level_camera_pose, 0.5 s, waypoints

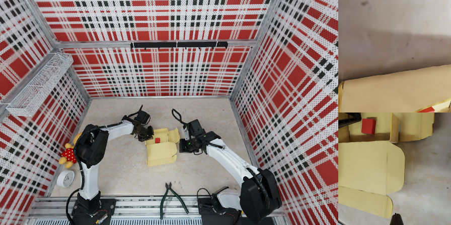R 62 751 371, -44 86 25, 90 41 16, 0. L -120 859 502, 38 91 19, 89 -41 21, 0. Camera 875, -1 77 64, 100 1 0
R515688343456586525590541516000 L470715375538591519589459521000

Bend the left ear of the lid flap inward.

R516688339457585529590541514000 L470717375536592517589460521000
